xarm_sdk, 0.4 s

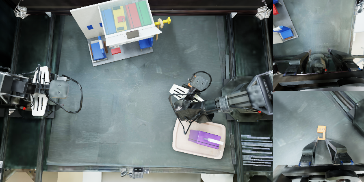R 50 -230 14, 59 -35 -73, -52 -85 0, 28. L -16 278 204, 0 -30 -95, -100 0 0, 62. Camera -112 0 867, 17 1 -99, 1 -100 -1
right.set_servo_cartesian([50.3, -230.2, 14.4, -179.7, -43.2, -31.5])
right.set_gripper_position(377)
left.set_servo_cartesian([-16.4, 278.1, 204.5, -179.8, -17.4, -89.8])
left.set_gripper_position(838)

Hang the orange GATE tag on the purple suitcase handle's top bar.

right.set_servo_cartesian([43.4, -235.8, 77.4, -187.8, -39.1, -21.4])
right.set_gripper_position(219)
left.set_servo_cartesian([-16.3, 278.3, 204.4, -179.8, -17.4, -89.9])
left.set_gripper_position(850)
